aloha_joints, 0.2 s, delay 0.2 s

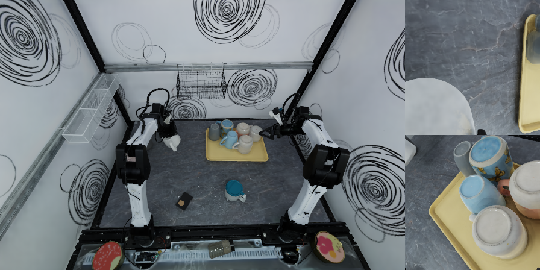R joints -16 113 100 -60 -55 -37, 447 -282 211, 37 75 -55, 62 -64 -45, 94. L joints -4 120 106 -50 22 -14, 501 210 148, 39 -40 -83, 1 -90 44, 11. Camera -131 69 875, 65 -2 -76, -3 -100 0
[-0.073, 2.092, 1.844, -0.872, 0.378, -0.251, 0.12, -0.273, 1.975, 1.746, -1.055, -0.965, -0.653, 0.99]

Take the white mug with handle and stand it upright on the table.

[-0.074, 2.249, 1.990, -0.994, 0.132, -0.234, 0.00, -0.311, 2.154, 2.029, -1.255, -0.785, -0.905, 1.00]
